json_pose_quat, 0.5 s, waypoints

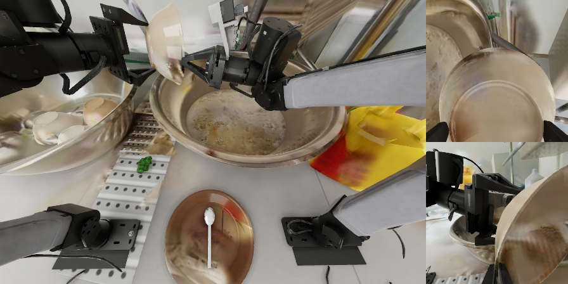R 327 55 324, 13 98 13, 99 -11 -11, 4. L 370 161 333, 78 -58 -22, 18 -13 98, 92. Camera -17 -2 462, 60 -1 -80, -1 -100 1
{"right": {"position": [0.327, 0.055, 0.324], "rotation": [0.526, -0.520, -0.407, -0.536], "gripper": 0.004}, "left": {"position": [0.370, 0.161, 0.333], "rotation": [0.559, 0.697, 0.353, 0.277], "gripper": 0.092}}

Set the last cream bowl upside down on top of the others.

{"right": {"position": [0.327, 0.054, 0.324], "gripper": 0.000}, "left": {"position": [0.372, 0.162, 0.336], "rotation": [0.563, 0.694, 0.350, 0.281]}}
